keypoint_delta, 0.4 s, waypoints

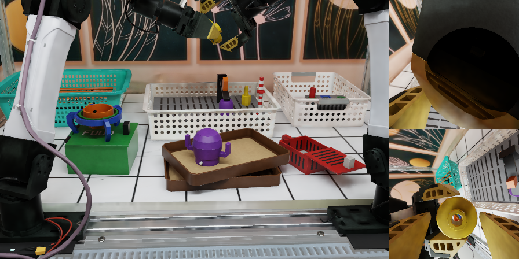R 46 137 996, -75 57 33, 55 82 -16, 82. L 40 147 998, 91 41 11, 16 -9 -98, 61. Camera 403, 0 37 93, 100 0 0

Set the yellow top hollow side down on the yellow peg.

R499504502499496503504503501 L500500500498501512502499487
